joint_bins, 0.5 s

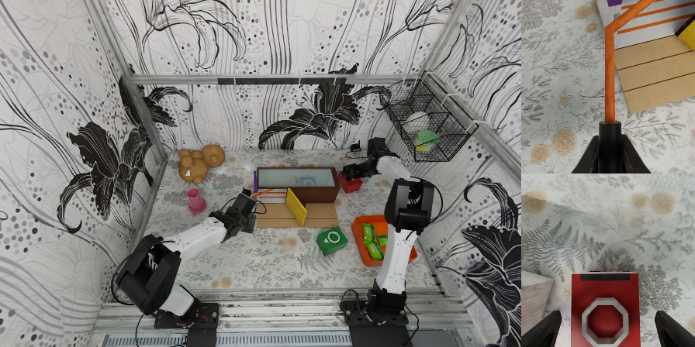R joints -9 128 105 -40 -11 -21, 537 -358 84, 48 12 -87, 25 -97 0, 88. L joints -36 84 47 -21 -9 -18, 305 121 92, 54 -17 -82, -28 -96 2, 17. Camera -146 69 908, 64 -1 -77, -2 -100 0

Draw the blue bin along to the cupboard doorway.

128 87 101 127 102 100 254 129 129 129 127 129 129 0
